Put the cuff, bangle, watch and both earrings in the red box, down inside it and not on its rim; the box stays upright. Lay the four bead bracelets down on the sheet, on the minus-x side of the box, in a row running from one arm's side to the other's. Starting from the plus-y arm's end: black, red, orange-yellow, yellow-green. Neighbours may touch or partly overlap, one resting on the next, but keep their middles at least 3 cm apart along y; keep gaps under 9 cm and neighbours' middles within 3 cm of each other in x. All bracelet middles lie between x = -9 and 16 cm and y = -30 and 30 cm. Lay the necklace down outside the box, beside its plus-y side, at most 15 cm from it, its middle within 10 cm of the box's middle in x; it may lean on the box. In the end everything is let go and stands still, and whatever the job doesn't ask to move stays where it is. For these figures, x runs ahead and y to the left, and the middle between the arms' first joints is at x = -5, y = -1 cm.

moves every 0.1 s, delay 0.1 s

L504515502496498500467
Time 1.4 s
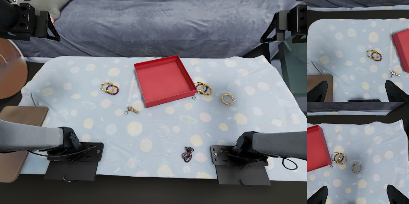C560 R589560338500587549600500499093 L416561342502589546600499497092

L507529504492497500467
L506524504494497501484
L505525506495496501466
L506529507495496502466
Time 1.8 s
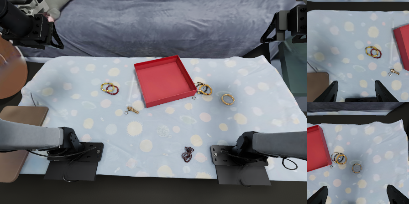C560 R589560338500587549600500499093 L418570343503592538600497499051

L508536507493495501484
L509539507493495501500
L508540508493494501500
L509540507492494501500
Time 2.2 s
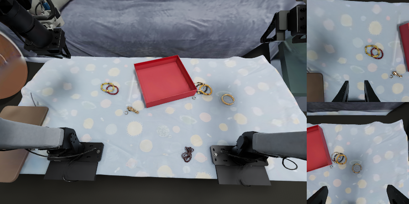C560 R589560338500587549600500499093 L421582344502595531600498501026

L505526505495495501500
L505526506495496501500
L507529508496496502500
L509539508494496501500
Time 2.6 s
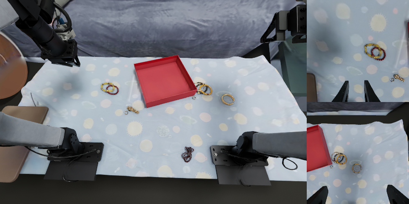C560 R589560338500587549600500499093 L424593346500597524600498505026

L506528504495496501500
L505527504495496501500
L508529508496496501500
L510539508493496501500
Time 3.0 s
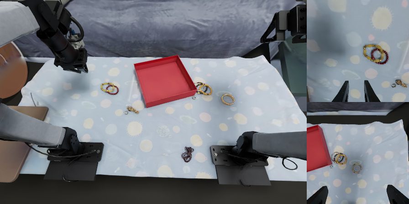C560 R589560338500587549600500499093 L427603347500599517600499508026

L510542505491496501500
L508536505493496501500
L507529505495496501500
L506523505496497501500
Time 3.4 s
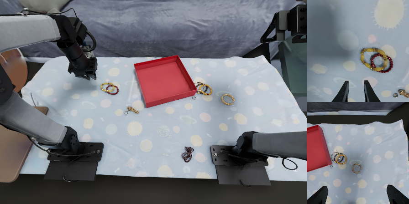C560 R589560338500587549600500499093 L430617348500600507599500512026

L504515504497498501500
L503513504497498501500
L504512505498498500500
L504512506498498500500
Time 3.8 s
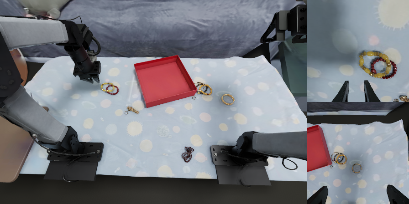C560 R589560338500587549600500499093 L431622349499600502599501514026

L504510506
L505508506499499500500
L505507506
L505508506499499499500
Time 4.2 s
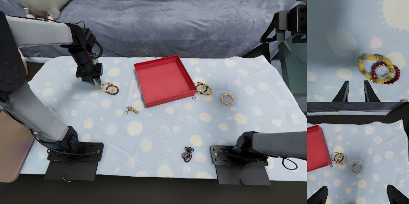C560 R589560338500587549600500499093 L431626349499600498599501516026

L505506507
L505504507
L504500507
L504499507
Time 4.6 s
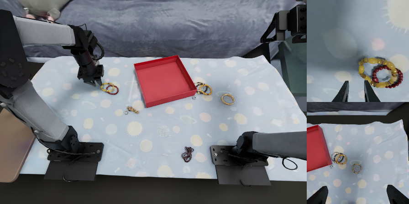C560 R589560338500587549600500499093 L431628349499600496599502516026

L504499507
L504499507
L503499506
L502498506
L501497505
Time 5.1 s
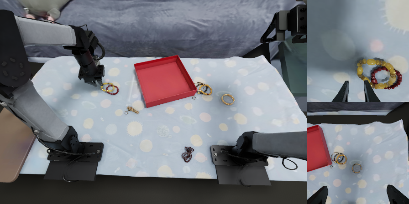C560 R589560338500587549600500499093 L432628349499600497599502516026

L501497505
L501498503
hold
hold
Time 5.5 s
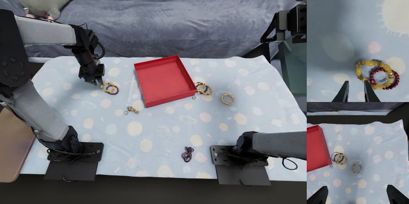C560 R589560338500587549600500499093 L432628350499600498599501516026

hold
L500505501
L501509501500501500500
L501512498
L500510495
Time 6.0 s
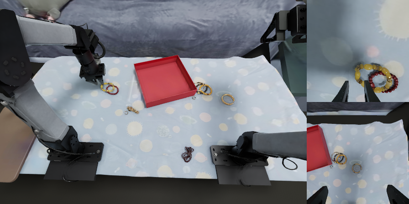C560 R589560338500587549600500499093 L433629352499600500599501516026

L499511492497501501500
L499513491497501501500
L499515490496501501500
L499514487495501501500
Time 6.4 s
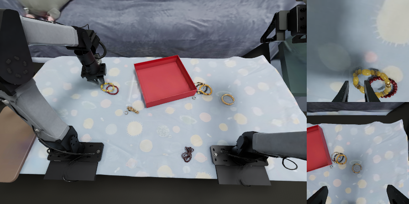C560 R589560338500587549600500499093 L433630354500600502599500516026

L498514487495501501500
L498514487496501501500
L498512487496501501500
L498511486496501501500
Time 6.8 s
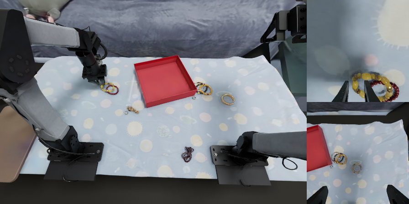C560 R589560338500587549600500499093 L433632354500600501599500516026

L498509487496501500500
L498509487496501500500
L498508487496500501500
L498508487496500501500
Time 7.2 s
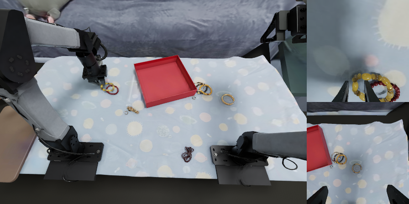C560 R589560338500587549600500499093 L433633353500600501599500516026

L498507488496500501500
L499503495
L499501498
L500501498
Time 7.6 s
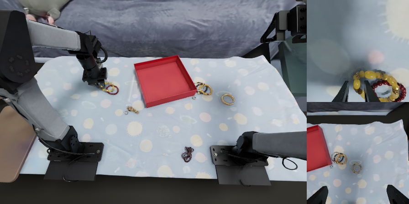C560 R589560338500587549600500499093 L433634351499600498599501516026

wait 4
L500500499500500500474
L500500500500500500474
L500500500500500500491
L500500500500500500491
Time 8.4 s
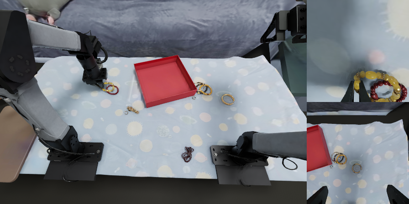C560 R589560338500587549600500499093 L433635350499600498599501516010

L500500500500500500491
L500497504
L500495507
L501486507
L501478508
L501470509504500500491
L501464509506500499491
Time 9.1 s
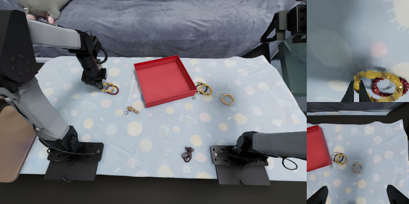C560 R589560338500587549600500499093 L433633348499600492599503516010

L501468511508500499491
L501473515509500499491
L501479516509500499491
L501482514508500499491
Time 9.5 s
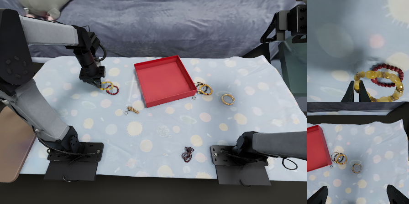C560 R589560338500587549600500499093 L433629347499600492599503515009

L501482514507500499491
L501482514507500499491
L501485512507500499491
L500490507504500499491
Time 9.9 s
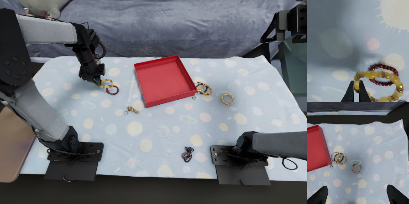C560 R589560338500587549600500499093 L433626349499600495599502515009

L500496502
hold
hold
hold
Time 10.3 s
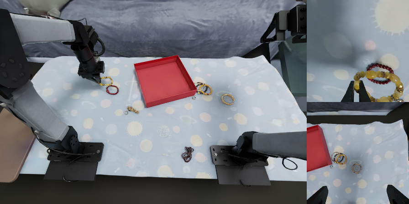C560 R589560338500587549600500499093 L433624351499600498599501516009

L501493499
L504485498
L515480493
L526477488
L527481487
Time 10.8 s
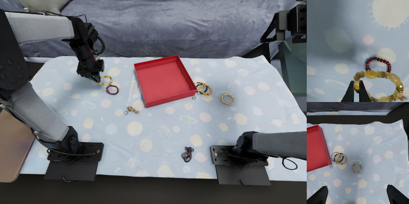C560 R589560338500587549600500499093 L435620348499600496599501514005

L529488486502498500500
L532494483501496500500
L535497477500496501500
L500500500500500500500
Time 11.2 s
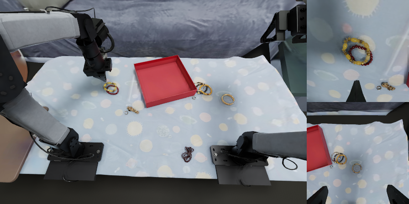C560 R589560338500587549600500499093 L446615345500600500599500511000

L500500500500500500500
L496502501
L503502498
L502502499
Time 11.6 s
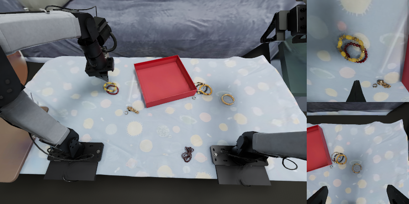C560 R589560338500587549600500499093 L448613344501600501599499512000

L502502499
L502502499
L503509501499505501527
L504515503498509502527
L505524504497512502517
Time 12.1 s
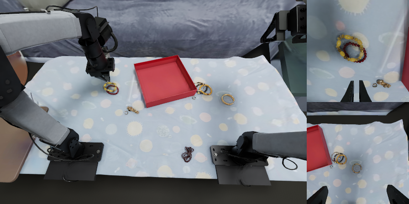C560 R589560338500587549600500499093 L449613344501600501600499509018

L506530505497513502500
L504530502496511503500
L501526497495509503500
L500526495495508503500
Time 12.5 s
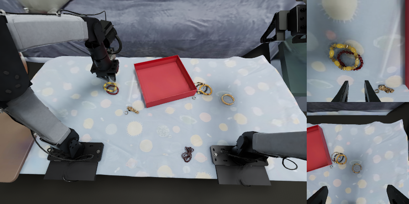C560 R589560338500587549600500499093 L451618348501600502600499499027

L499526495495507503500
L499526494494506503500
L498526493494506503500
L498525493495505503500
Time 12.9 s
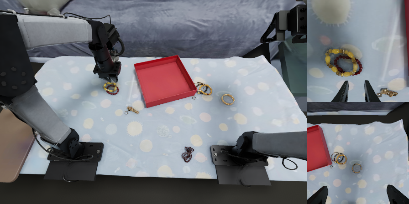C560 R589560338500587549600500499093 L452621349501600502600499493027

L498524492495506503500
L498524491495505503500
L497521491495504503500
L496519491495502503500
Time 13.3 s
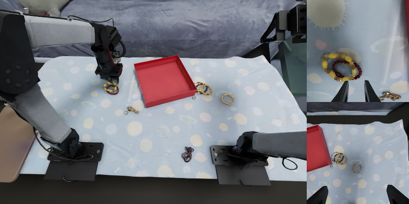C560 R589560338500587549600500499093 L453624349501600502599499488027

L496517491495501503500
L496517491495501503500
L496517491495501503500
L496517491495501503500
L496513493496501503500
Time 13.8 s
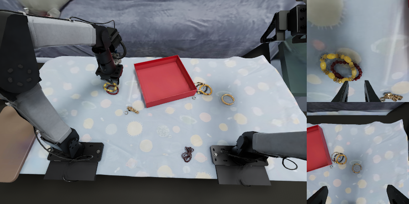C560 R589560338500587549600500499093 L453625348500600500599500488027

L497507496
L498503499
hold
hold
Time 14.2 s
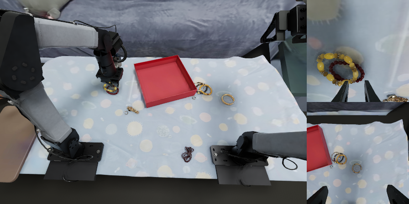C560 R589560338500587549600500499093 L452628347498600497599502487027

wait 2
L500505500
L500508500500502500500
L500510499
L500506499
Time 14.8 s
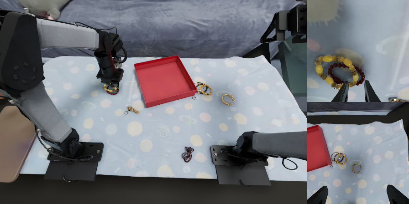C560 R589560338500587549600500499093 L452630347498600498599502486027

L500505500
L500506500
L500507500
L500507499
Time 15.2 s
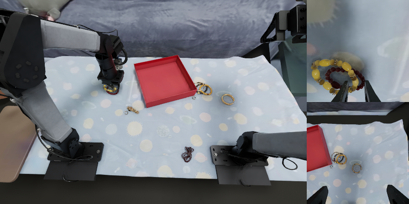C560 R589560338500587549600500499093 L452632347498600498599502485027

L500505499
L500503499
hold
hold
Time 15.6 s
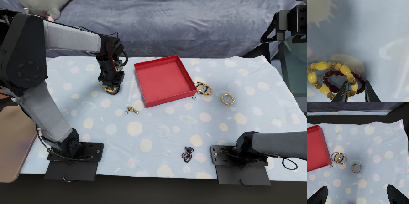C560 R589560338500587549600500499093 L452633347498600497599502485027

hold
hold
L500500500500500500473
L500500500500500500473
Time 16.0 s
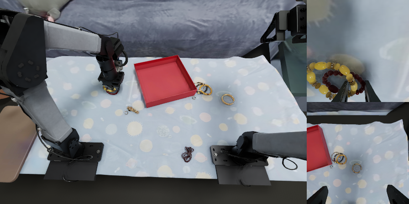C560 R589560338500587549600500499093 L452633347498600497599502485019

L500501500500500500491
L500501499499500500491
L500501499499500500491
L501498502
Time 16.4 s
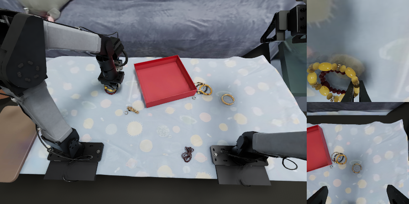C560 R589560338500587549600500499093 L452633347498600498599502485010

L502496506
L502487506
L503479506
L502470504
